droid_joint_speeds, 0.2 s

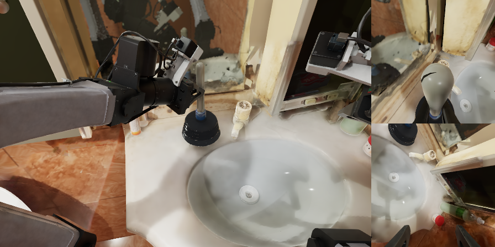R joints 0 48 82 -83 -2 -68, 177 -218 320, 64 5 -76, 72 -37 59, 58. L joints -24 79 45 7 25 6, 345 4 184, 56 -71 -43, -75 -65 9, 16. Camera -84 22 543, 67 2 -74, 2 -100 0

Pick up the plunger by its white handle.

[0.00, 0.00, 0.00, 0.00, 0.00, 0.00, 0.38, 0.11, -0.05, 0.03, 0.13, 0.39, -0.62, 1.00]
